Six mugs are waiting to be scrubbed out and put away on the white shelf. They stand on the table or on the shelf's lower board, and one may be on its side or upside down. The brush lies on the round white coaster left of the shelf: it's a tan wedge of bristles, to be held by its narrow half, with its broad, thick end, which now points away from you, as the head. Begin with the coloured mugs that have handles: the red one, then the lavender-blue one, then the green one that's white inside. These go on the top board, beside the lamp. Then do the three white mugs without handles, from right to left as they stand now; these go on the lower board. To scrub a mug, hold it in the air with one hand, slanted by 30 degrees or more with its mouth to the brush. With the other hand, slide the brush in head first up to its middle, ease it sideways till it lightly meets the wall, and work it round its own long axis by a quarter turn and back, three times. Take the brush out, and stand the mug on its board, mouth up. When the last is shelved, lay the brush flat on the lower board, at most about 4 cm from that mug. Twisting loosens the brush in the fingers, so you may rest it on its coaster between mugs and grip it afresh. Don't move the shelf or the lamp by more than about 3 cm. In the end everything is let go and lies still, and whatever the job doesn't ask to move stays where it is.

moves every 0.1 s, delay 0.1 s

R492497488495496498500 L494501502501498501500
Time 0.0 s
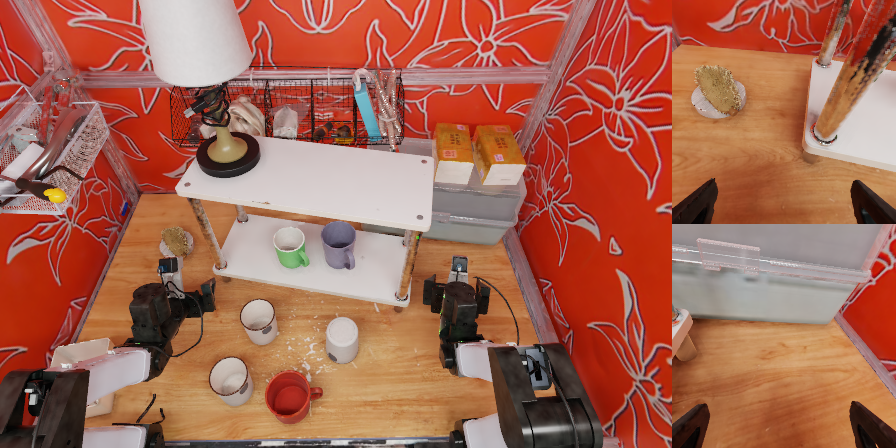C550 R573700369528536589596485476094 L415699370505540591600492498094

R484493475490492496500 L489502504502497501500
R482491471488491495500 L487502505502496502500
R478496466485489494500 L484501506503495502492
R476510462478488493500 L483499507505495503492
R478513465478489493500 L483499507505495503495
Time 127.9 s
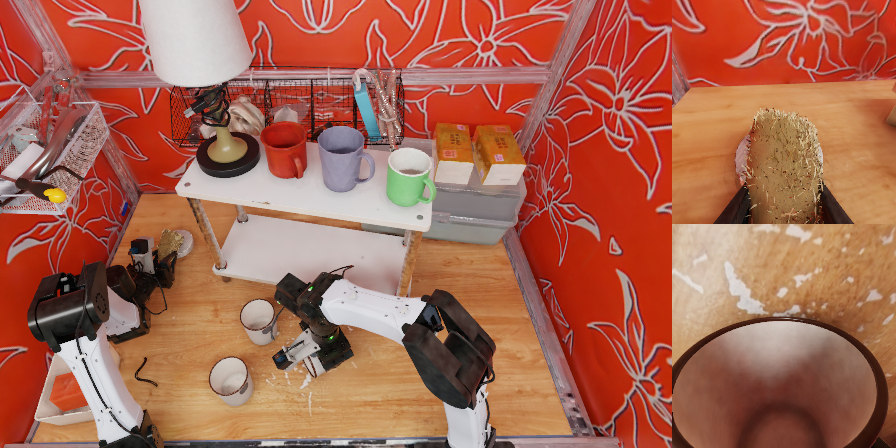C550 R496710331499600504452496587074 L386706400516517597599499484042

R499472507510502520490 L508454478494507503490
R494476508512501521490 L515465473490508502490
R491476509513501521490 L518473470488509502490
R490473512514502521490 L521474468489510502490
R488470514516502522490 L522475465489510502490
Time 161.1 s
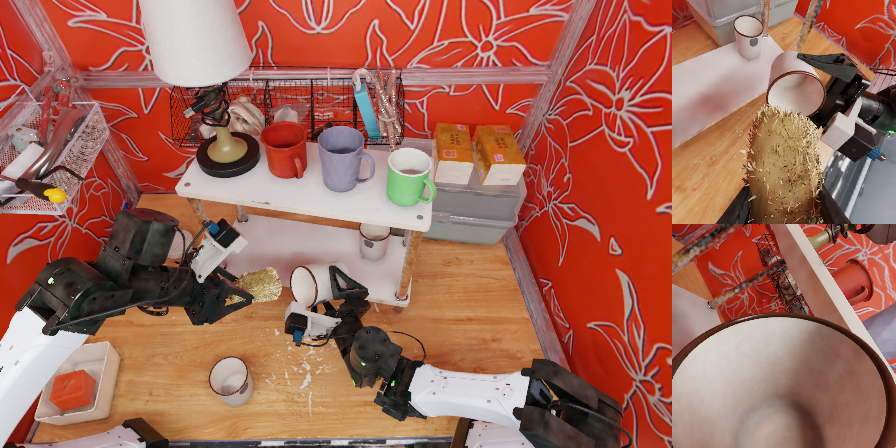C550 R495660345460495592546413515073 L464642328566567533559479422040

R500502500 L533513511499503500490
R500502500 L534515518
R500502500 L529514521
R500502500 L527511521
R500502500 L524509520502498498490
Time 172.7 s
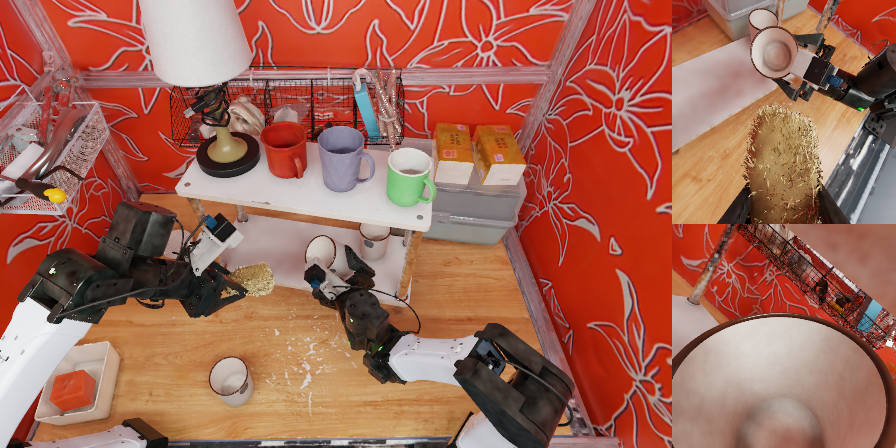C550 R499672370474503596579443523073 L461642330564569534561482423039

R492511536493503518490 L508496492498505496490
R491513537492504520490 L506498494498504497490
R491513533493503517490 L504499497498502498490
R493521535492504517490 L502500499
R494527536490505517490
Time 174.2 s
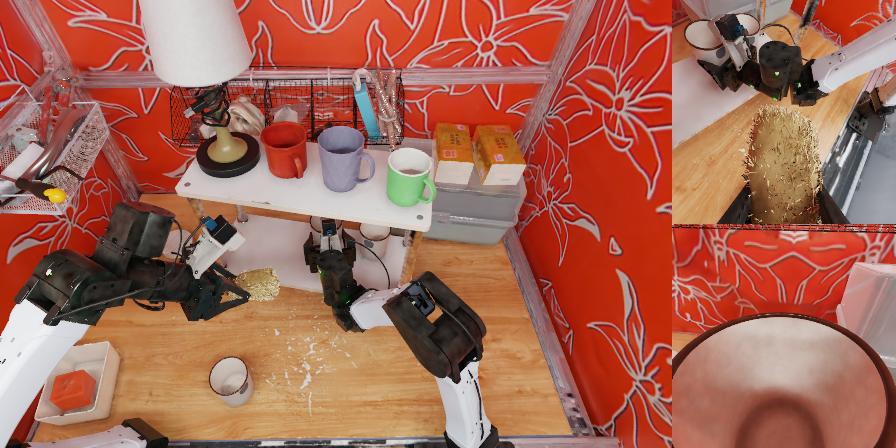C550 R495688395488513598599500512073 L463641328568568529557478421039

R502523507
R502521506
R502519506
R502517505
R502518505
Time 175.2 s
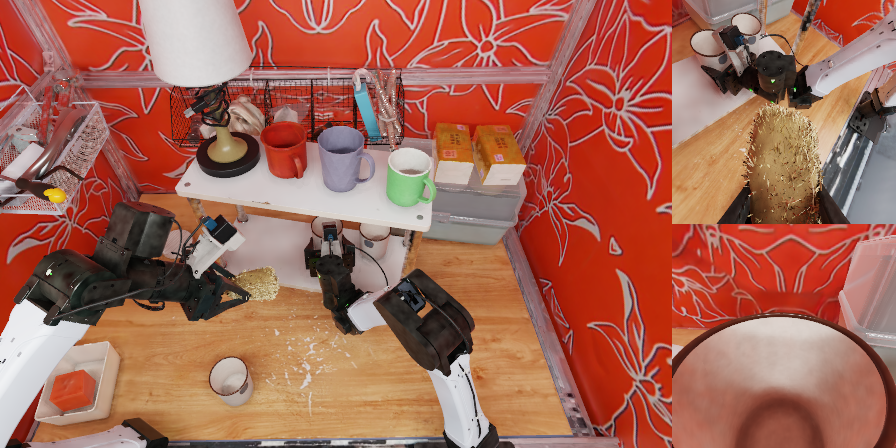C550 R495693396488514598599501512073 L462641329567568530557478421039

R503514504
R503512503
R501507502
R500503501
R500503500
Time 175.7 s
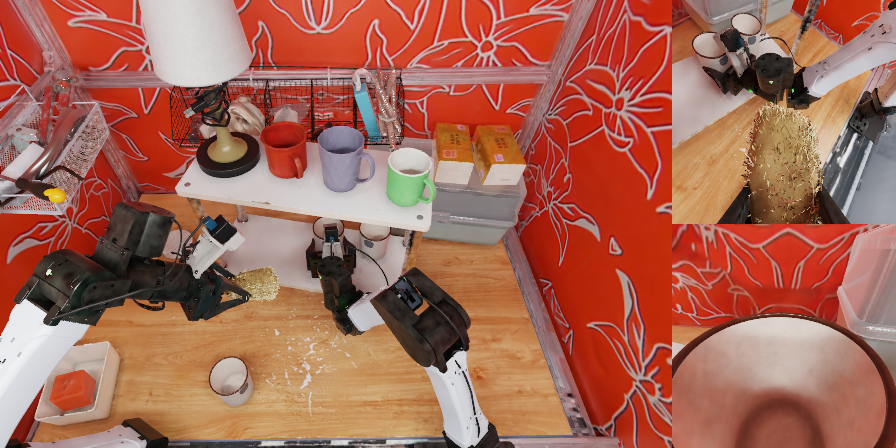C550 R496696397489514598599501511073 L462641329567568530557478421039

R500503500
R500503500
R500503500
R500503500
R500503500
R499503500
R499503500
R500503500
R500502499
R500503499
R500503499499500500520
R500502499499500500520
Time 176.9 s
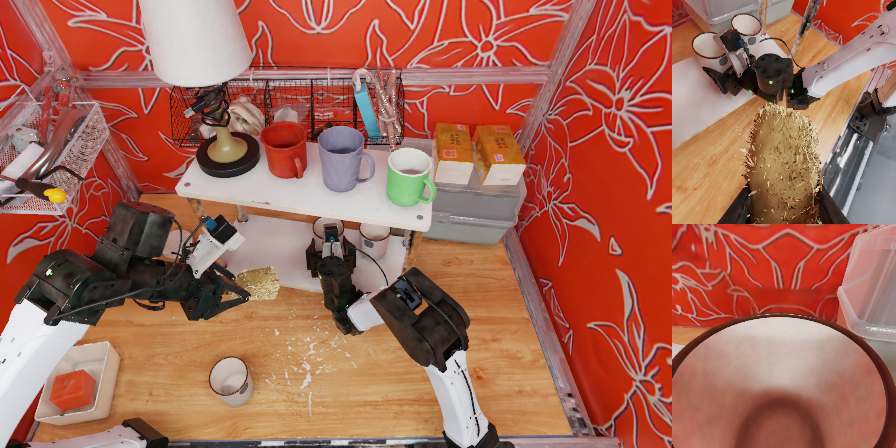C550 R496696397489514599599501511085 L462641329567568530557478421039

R500502499499500500515
R500503499
R500503499
R500503499
R502501484
R503499470
R505497462
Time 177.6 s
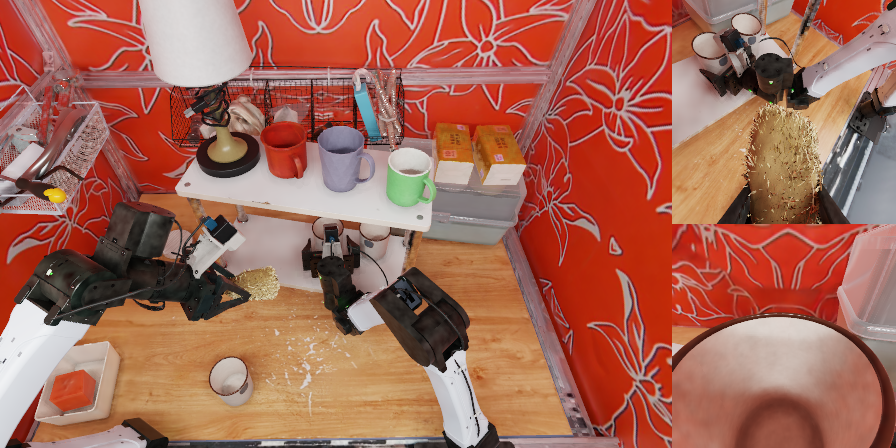C550 R497698395490516598599500510093 L462641329567568530557478421039

R503485457
R502476456503500504500
R505476456503500504500
R504482457503493503500
R502487458502485502500
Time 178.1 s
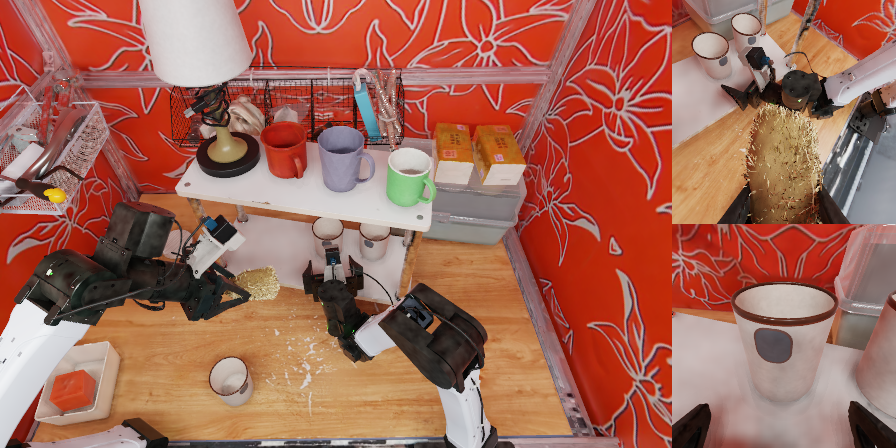C550 R497695378486517598599499515093 L462641329567568530557478421039

R497492458502479501500
R489492457502474501500
R481492456503471501500
R478494454503469501500
R475496453503469501500
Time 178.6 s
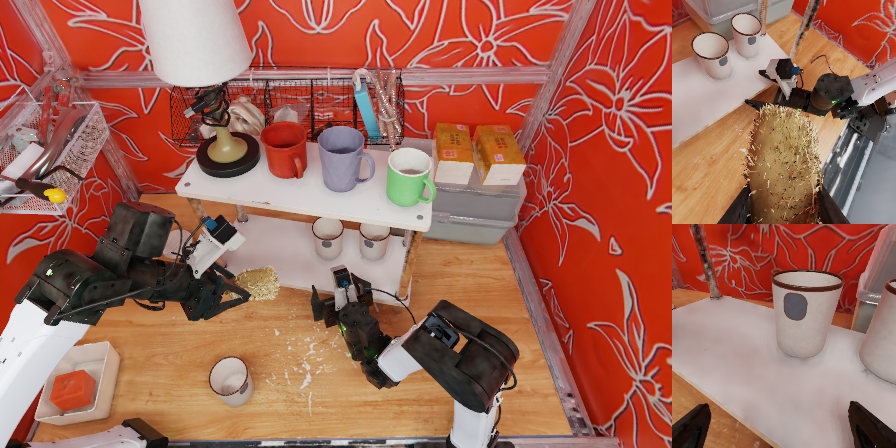C550 R497697363461519590592499540093 L462641329567568530557478421039

R475497452503468501500
R474497451503468502500
R474497450503468502500
R473497449503468502500
R473497449503468502500
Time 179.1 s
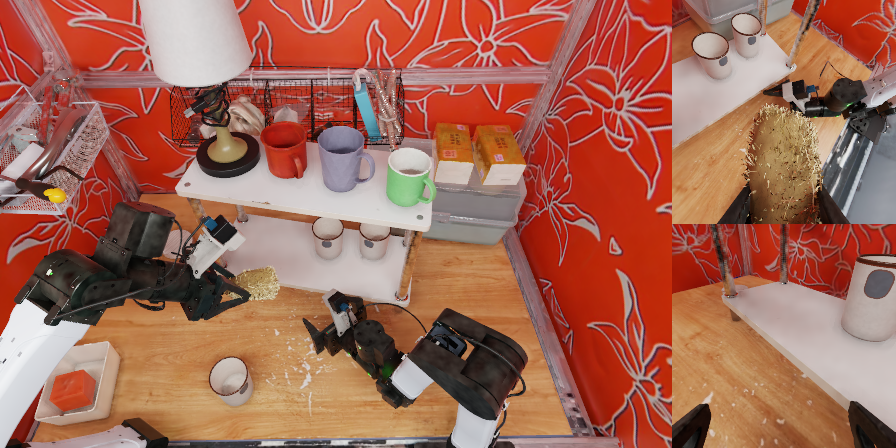C550 R489701346430521568570500572093 L462641329567568530557478421039

R474499449503468502500
R475502450503468502500
R475506450502468501500
R476510449501468500500
R475508450501468501500
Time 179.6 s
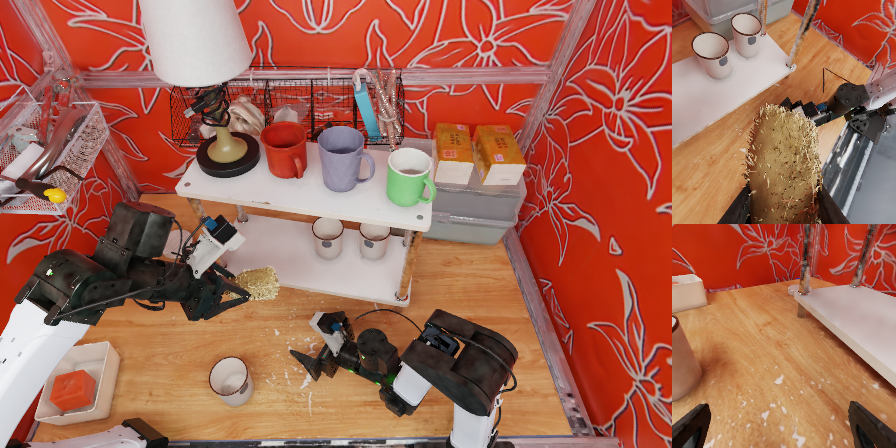C550 R481703333412519543544501590093 L462641329567568530557478421039

R475507452502468502500
R481502465502476502500
R480499470503478503500
R481498473503479503500
R481502473502480503500
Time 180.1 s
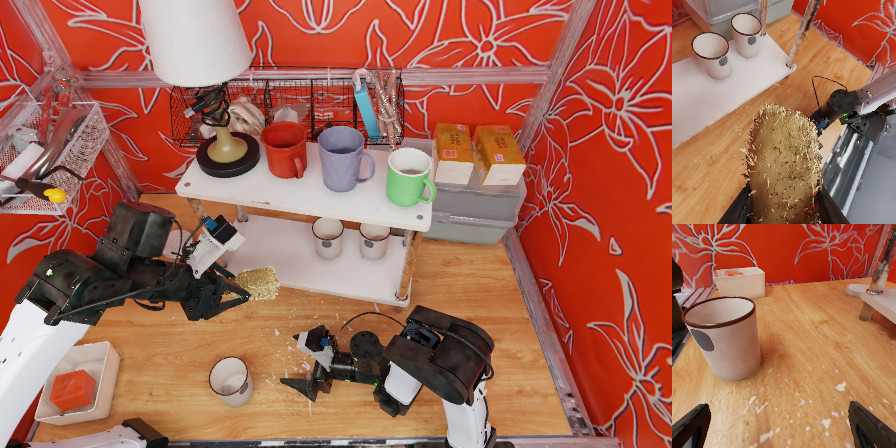C550 R473705322403518516517502599093 L462641329567568530557478421039

R488503477502484501500
R489502480502486501500
R489501483502487502500
R489503485501488501500
R491505485501489500500
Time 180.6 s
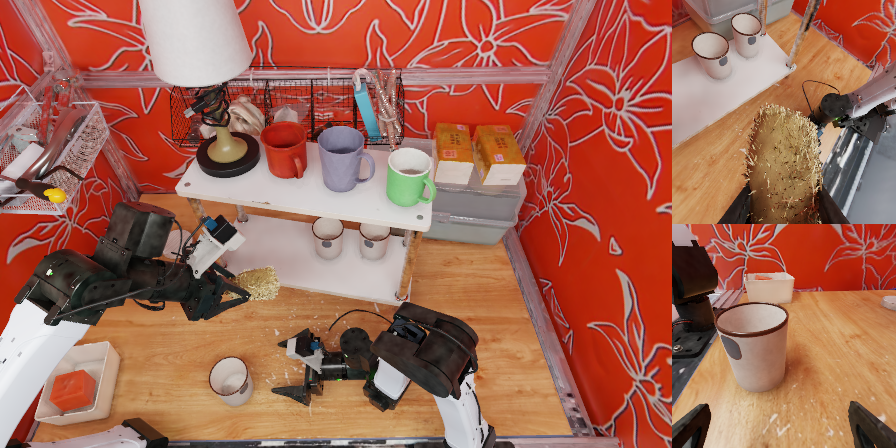C550 R467706318401515502502502600093 L462641329567568530557478421039

R492504485501489500500
R491504486501490500500
R492507486500490500500
R495508486499491499500
R498507488500493499500
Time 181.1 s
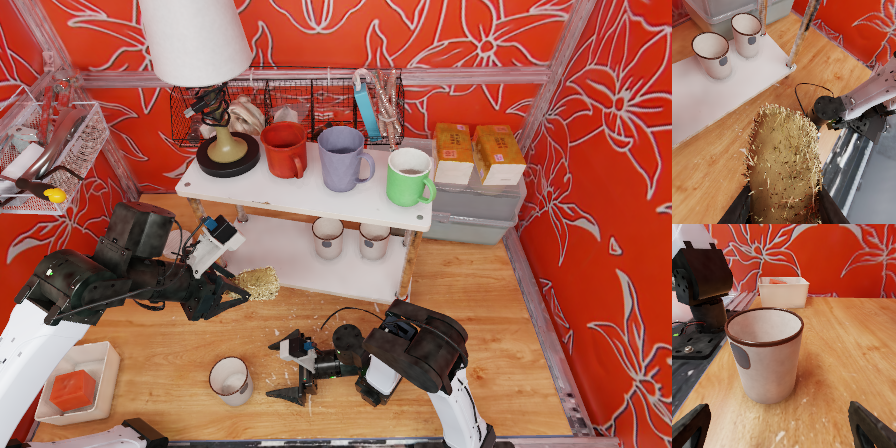C550 R464706317401513493493501600093 L462641329567568530557478421039

R499504489500495499500
R500504491500496499500
R500504492500497499500
R500504492500497499500
R500504493
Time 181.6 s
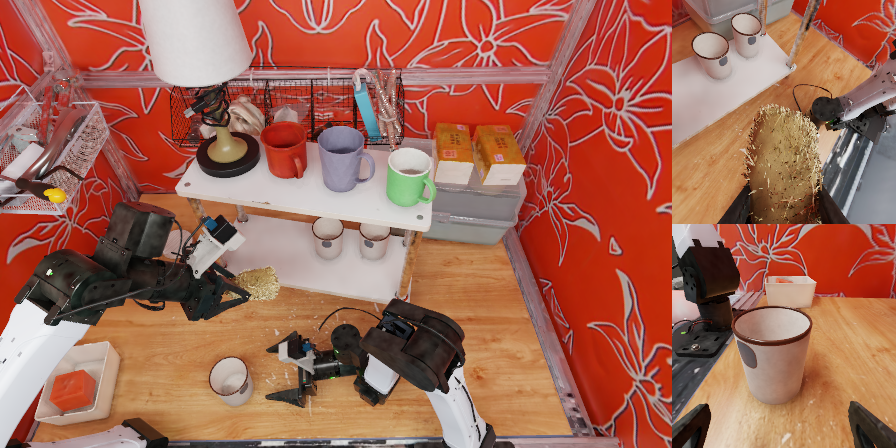C550 R464706315401513490490501600093 L462641329567568530557478421039

R500503495
R501503497
R501502499
R501502499
R501502499
R501502499
R501502500
R501502500
R501502500
hold
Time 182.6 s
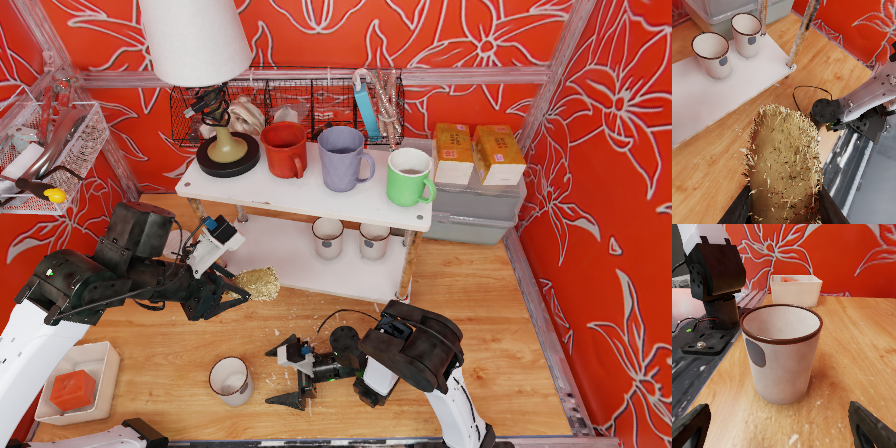C550 R464707314402514489488501599093 L462641329567568530557478421039

hold
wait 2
R487502499
R473504497
R463504497
R461501500
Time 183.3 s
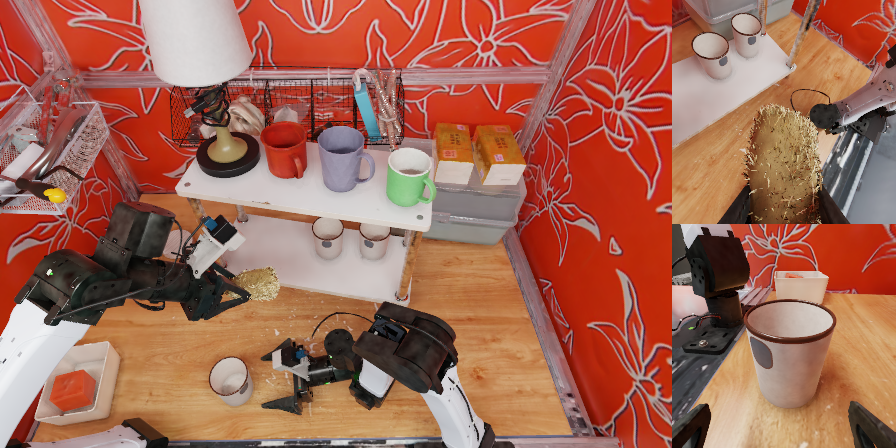C550 R458709311402515485485501599093 L462641329567568530557478421039

R467500504500504501500
R472501505499504500500
R477501505499504500500
R480500505499503500500
R484499505499503500500
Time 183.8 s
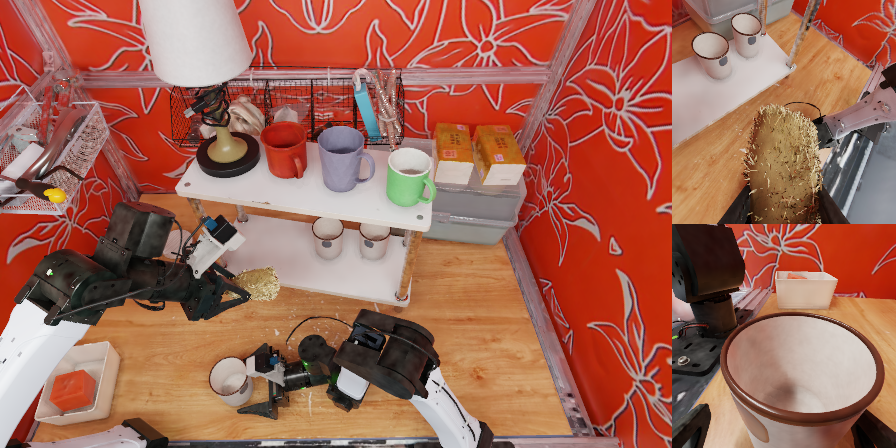C550 R448710310402515486486500599093 L462641329567568530557478421039

R487498505499503501500
R491497505499503501500
R493496505
R494495505499502501493
R494494504499502502493
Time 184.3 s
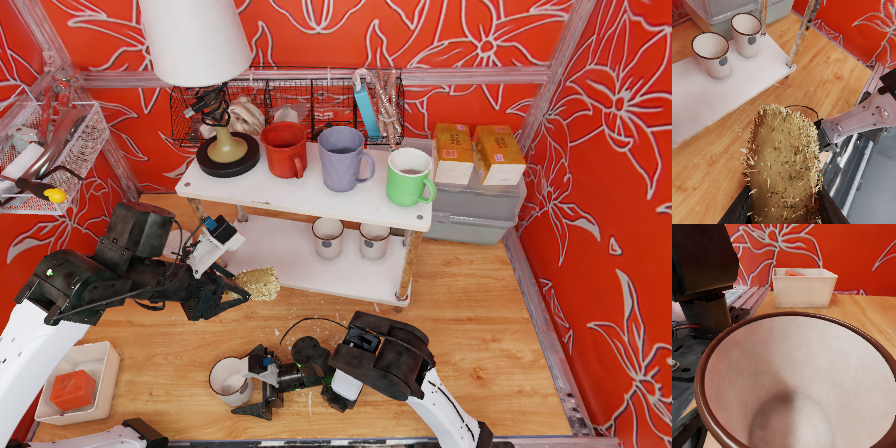C550 R446712310402516487487500599090 L462641329567568530557478421039

R494494504499501502486
R494494504499501502486
R495494502500501502486
R497496501500500501486
R499496500500500501486
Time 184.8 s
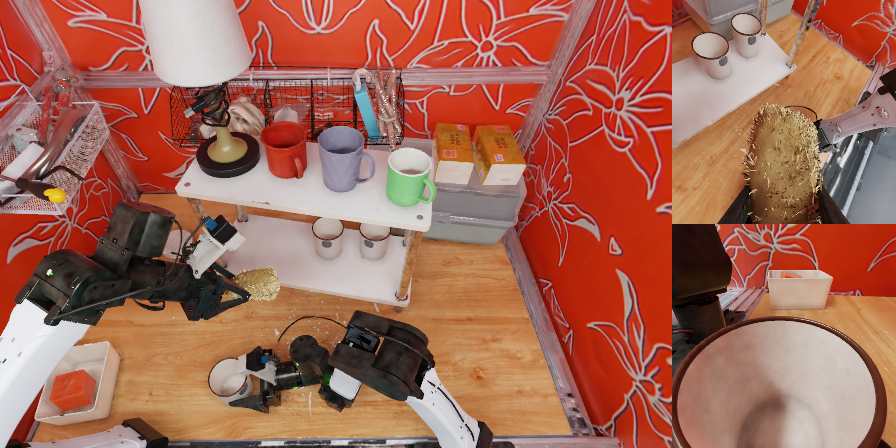C550 R445711312402515489489501599074 L463641329567568530557478421039

R499496500500500501493
R499497500500500501493
R500480501502502501493
R500463502504505501490
R505454504510511501490
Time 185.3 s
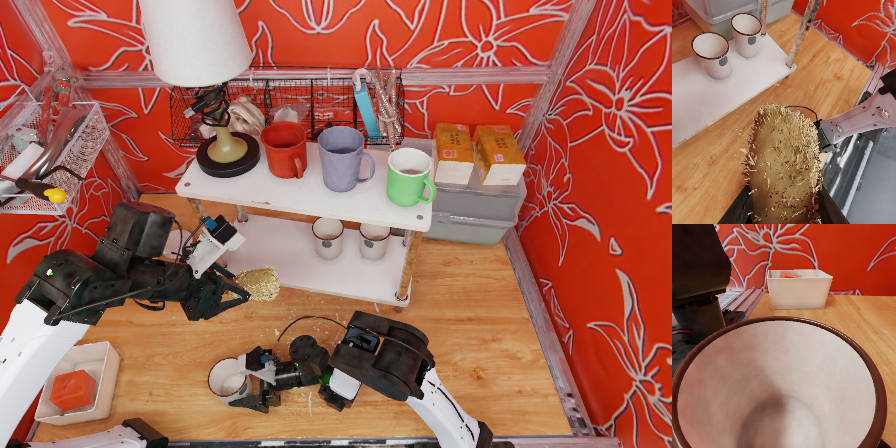C550 R445711312402518490490502600074 L463641329567568530557478421039

R509446508516515503490
R514447514521519504490
R518454520522521503490
R523460524523522501490
R526461526524523500490
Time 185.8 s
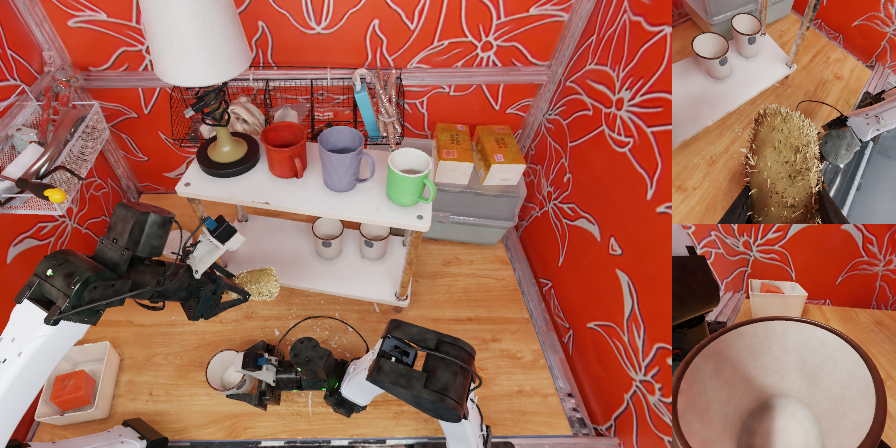C550 R450697314403521514511484598074 L463641329567568530557478421039

R529459527524523500490
R530458527525523501490
R532458528525522500490
R534459529525522500490
R536459529524522499490
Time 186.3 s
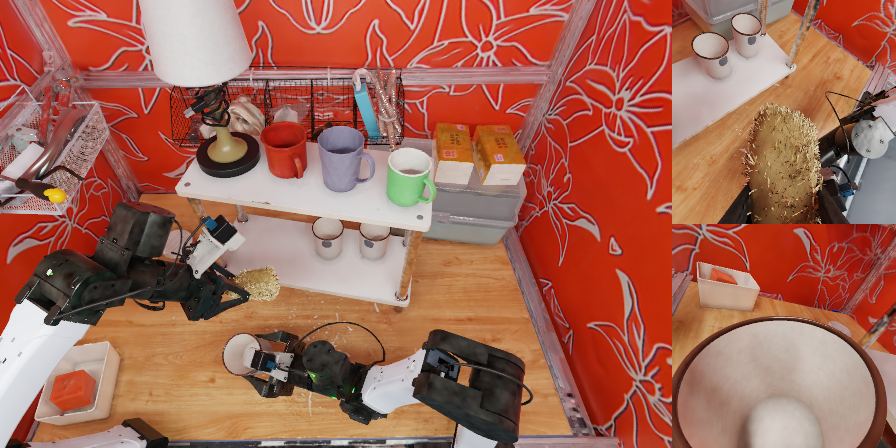C550 R459689322411521540530462587074 L463641329567568530557478421039

R537459528524522498490
R538458528524522497490
R539459528524523497490
R540459528524523496490
R541460528523523495490
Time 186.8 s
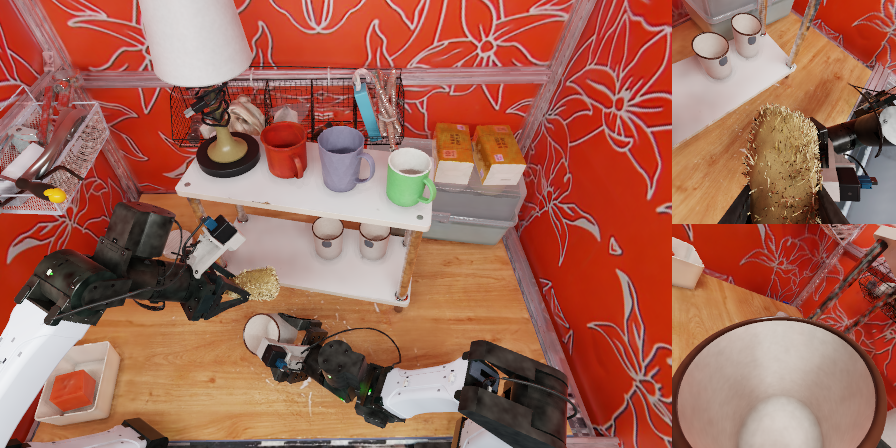C550 R472680331426515566544437564074 L463641329567568530557478421039

R542458527523523494490
R542457526523523494490
R543456526522523493490
R544456526521523492490
R544455524521523491490
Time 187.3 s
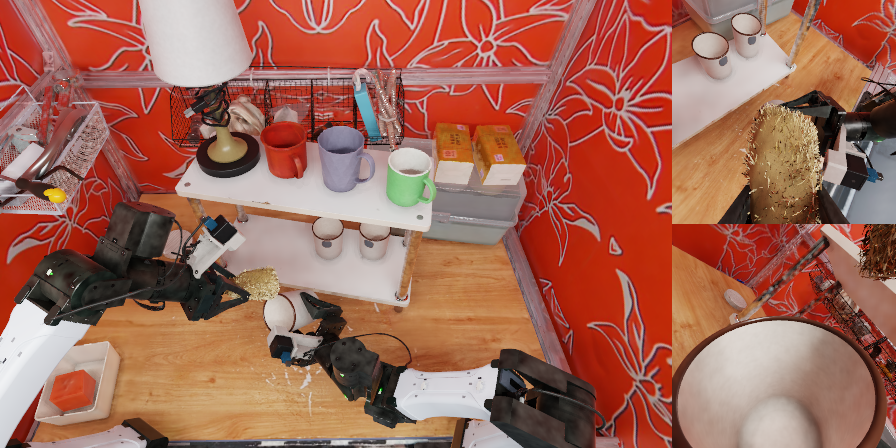C550 R482672338442507581547421540074 L463641329567568530557478421039

R543453523520523491490
R532461516516518494490
R522467511512512498490
R514471506509507502490
R510471504507504505490
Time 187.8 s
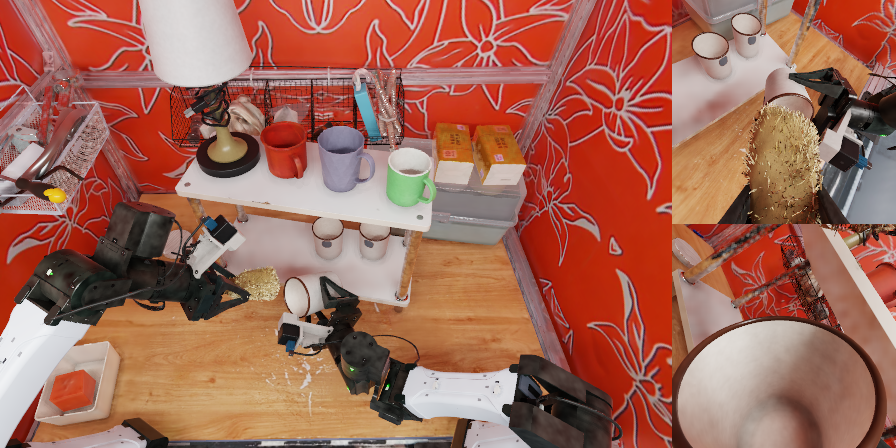C550 R491667343457503590540411522073 L463641329567568530557478421039

R509471504506504507490
R509471504506503507490
R507473503506503507490
R504478502505502507490
R501486500503500505490
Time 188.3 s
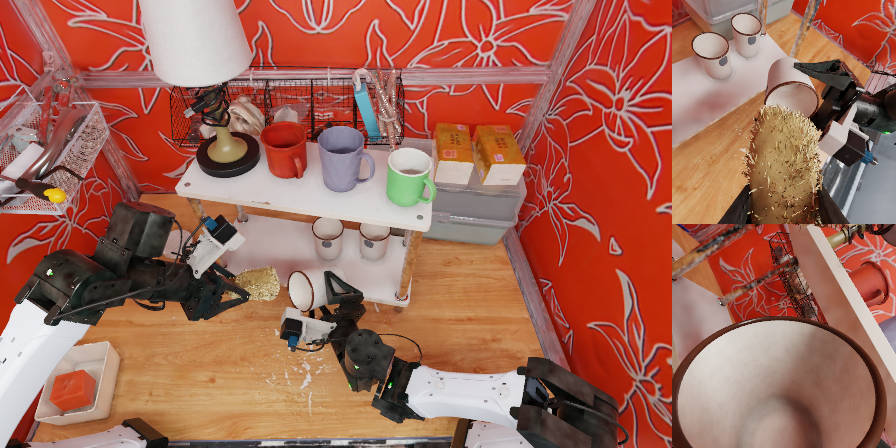C550 R493660344460496592545412515073 L463641329567568530557478421039

R500495500
hold
R499502500
R498503499
R499503499
R499503499
R499503499
R499503499
R499503500
R499503500
